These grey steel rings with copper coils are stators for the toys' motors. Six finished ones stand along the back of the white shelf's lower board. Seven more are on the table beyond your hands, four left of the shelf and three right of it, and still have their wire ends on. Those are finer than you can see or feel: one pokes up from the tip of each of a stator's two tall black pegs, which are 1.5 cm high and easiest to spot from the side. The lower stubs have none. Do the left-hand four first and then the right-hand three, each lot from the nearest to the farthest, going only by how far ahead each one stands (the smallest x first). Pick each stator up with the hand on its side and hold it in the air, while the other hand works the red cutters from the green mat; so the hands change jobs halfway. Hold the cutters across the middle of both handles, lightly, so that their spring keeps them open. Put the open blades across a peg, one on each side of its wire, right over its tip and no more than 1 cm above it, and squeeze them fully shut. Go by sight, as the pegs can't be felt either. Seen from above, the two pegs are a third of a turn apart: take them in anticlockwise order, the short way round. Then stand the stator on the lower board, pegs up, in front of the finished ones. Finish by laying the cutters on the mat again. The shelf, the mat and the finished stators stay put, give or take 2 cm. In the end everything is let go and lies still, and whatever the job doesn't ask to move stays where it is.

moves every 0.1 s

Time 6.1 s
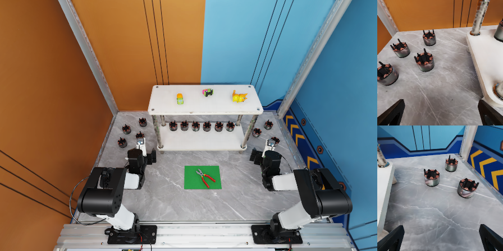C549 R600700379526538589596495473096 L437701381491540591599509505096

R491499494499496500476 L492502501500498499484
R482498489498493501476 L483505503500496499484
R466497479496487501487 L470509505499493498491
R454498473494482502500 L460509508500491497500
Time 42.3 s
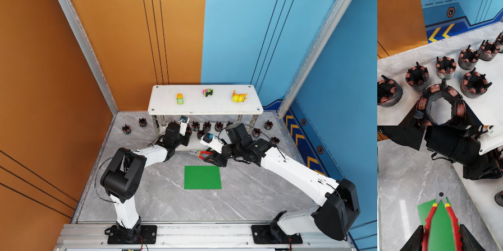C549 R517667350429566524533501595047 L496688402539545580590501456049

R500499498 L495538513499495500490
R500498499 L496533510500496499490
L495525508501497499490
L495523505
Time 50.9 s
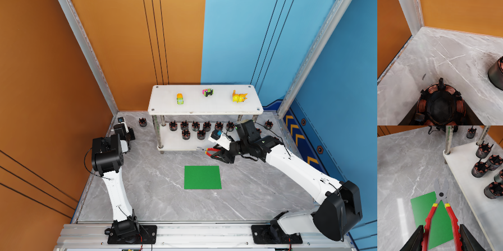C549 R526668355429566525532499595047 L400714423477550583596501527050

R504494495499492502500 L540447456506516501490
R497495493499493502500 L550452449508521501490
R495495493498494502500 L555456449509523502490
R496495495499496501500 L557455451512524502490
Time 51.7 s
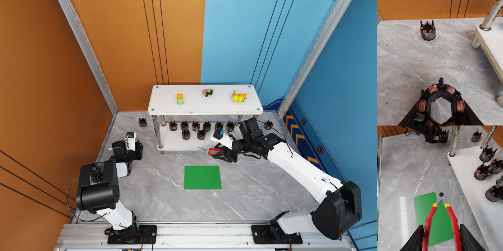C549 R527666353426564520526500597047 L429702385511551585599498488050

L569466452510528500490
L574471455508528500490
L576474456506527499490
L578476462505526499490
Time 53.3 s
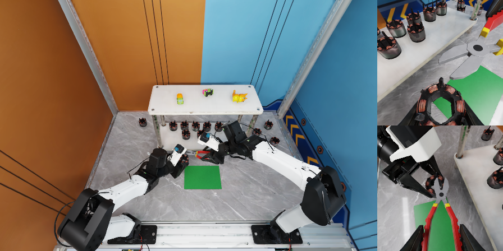C549 R514674355426565516523503597047 L494691358564551558568499427050

R500499507503504500500 L506477505506500495490
R501500505502503500500 L506478505506500495490
R501500505502503500500 L505481504506500496490
R501501504 L503485503505500497490
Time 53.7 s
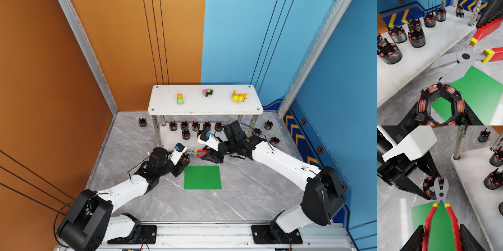C549 R514673356426565518525501597047 L495688358565547560568499427050

R502501502 L501489503504500498490
R502502500 L501494502
L500498501
hold
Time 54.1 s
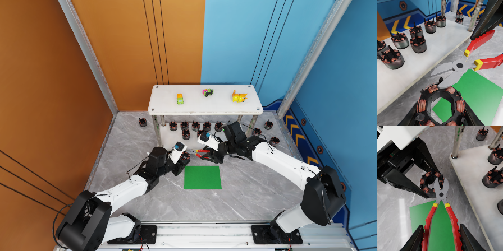C549 R515674357427565519526501597047 L495685359566544561568500427050

R500498499
R500497499
R500498499
R500498499
hold
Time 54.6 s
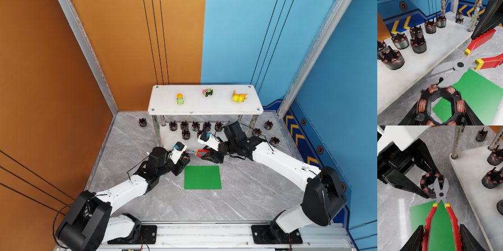C549 R515674356426565520526500597047 L495685359566544561568500427050

hold
hold
hold
R500500500500500500460 L500501500
R500500500500500500460 L500500500
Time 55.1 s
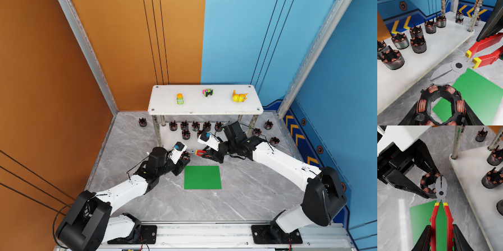C549 R515674356426565520526500597026 L495685359566544561568500427050

R500500500500500500472
R500500500500500500477
R500500500500500500477
R500500500500500500477
R498496499500500501522
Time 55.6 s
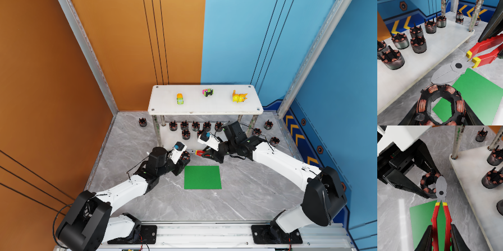C549 R515674356426565520526500597025 L495685359566544561568500427050

R495492498500500501522
R485493496501500502518
R476495495501500503500
R476498499501501501500
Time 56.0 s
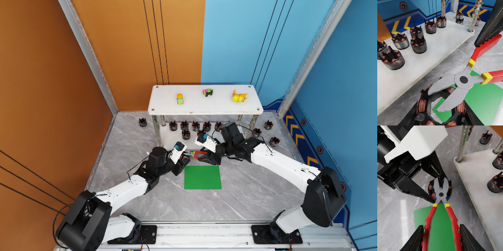C549 R510673353425564518524501597046 L495685359566544561568500427050

R479502504500501499500
R488504508500502498500
R493503510500503498500
R496500509
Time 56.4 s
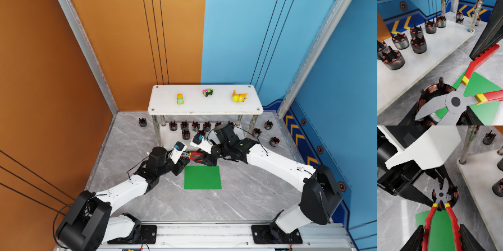C549 R507674353426565518525501597046 L495685359566544561568500427050

R497499508
R496498507
R496498507
R497499506
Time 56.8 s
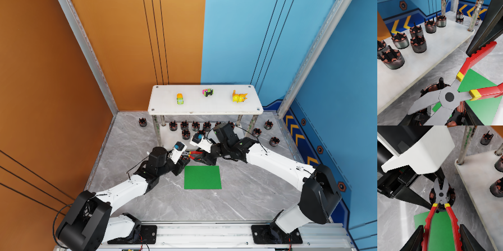C549 R506674354426565519526500597046 L495685359566545561568500427050

R498500504
R499501502
hold
hold
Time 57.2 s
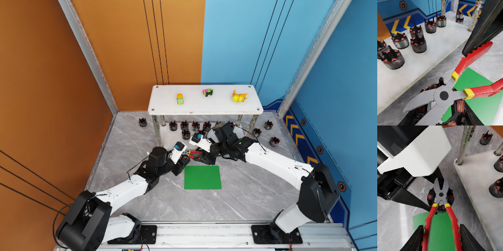C549 R506674355427565520526500596046 L495685359566545561568500427050

hold
R500500500500500500460
R500500500500500500460
R500500500500500500472
